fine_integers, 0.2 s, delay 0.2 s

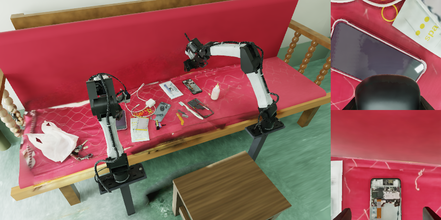R 521 -198 123, 56 4 -83, 7 -100 1, 77. L 332 341 75, 4 -17 -98, -95 -30 1, 60. Camera -549 413 925, 67 -27 -69, -38 -93 0
52087,-19847,12321,-29855,-1135,-9242,7651,33247,34139,7517,24343,-17843,2027,5957

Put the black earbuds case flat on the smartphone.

52085,-19846,12330,-29853,-1136,-9242,7728,35304,33070,4901,24778,-17531,2090,4852
